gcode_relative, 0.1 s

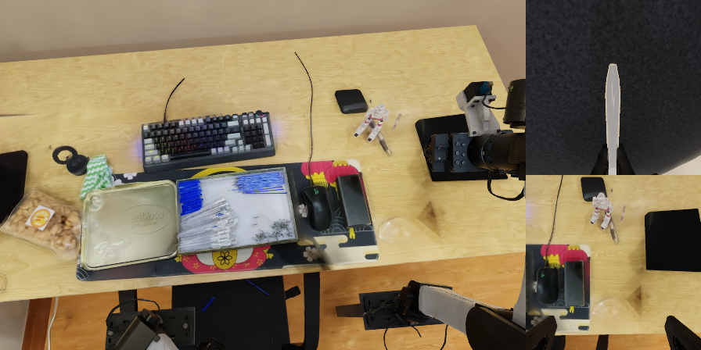R 276 -355 637, 47 -1 -88, 0 -100 1, 95. L -101 216 29, -10 8 -99, -84 53 13, 8. Camera 9 28 1214, 39 -2 -92, -7 -100 -1

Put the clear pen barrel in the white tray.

T2 G91 G1 X3.7 Y-13.5 Z18.1 A0.6 B-0.8 C1.5 S3.3
